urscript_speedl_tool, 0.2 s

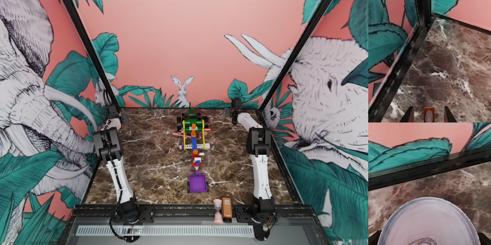R 381 835 777, 19 70 68, 96 1 -28, 90. L -444 821 695, -29 70 65, 92 0 40, 29. Camera 880, 1 77 63, 100 -2 0

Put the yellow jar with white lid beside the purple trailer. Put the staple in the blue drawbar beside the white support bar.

speedl(in_tool([0.000, 0.000, 0.000, 0.00, 0.00, 0.00]), a=5) # right
rq_move(113) # right
speedl(in_tool([0.010, -0.002, -0.001, 0.00, 0.03, 0.00]), a=5) # left
rq_move(255) # left
